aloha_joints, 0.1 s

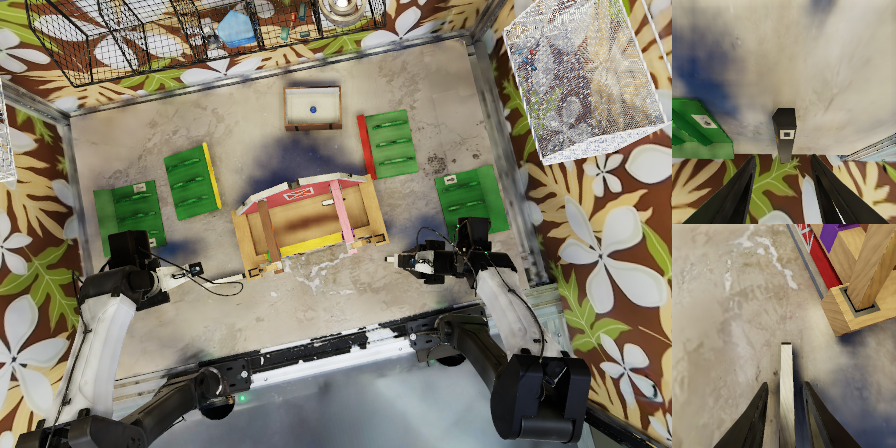R joints -16 77 26 -38 -40 -91, 185 -242 27, 16 61 -77, 97 -26 0, 34. L joints 2 93 58 -56 -22 86, 261 376 66, -4 38 -92, -100 -10 0, 57. Camera 248 -70 867, 8 -2 -100, -21 -98 0
[0.034, 1.627, 1.004, -0.974, -0.381, 1.495, 0.61, -0.284, 1.350, 0.455, -0.669, -0.692, -1.585, 0.37]

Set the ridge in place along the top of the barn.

[0.043, 1.635, 0.983, -0.939, -0.379, 1.505, 0.62, -0.285, 1.350, 0.455, -0.667, -0.692, -1.585, 0.36]
